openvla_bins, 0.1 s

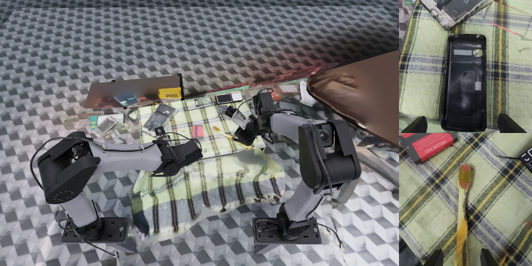R 144 6 938, -44 20 87, 55 -71 44, 38. L -119 85 893, -19 -7 98, 94 -30 16, 70. Camera 846, -2 -53 -85

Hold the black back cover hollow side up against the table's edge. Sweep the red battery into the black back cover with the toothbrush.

128 129 130 128 128 128 104 129 128 130 128 130 130 193
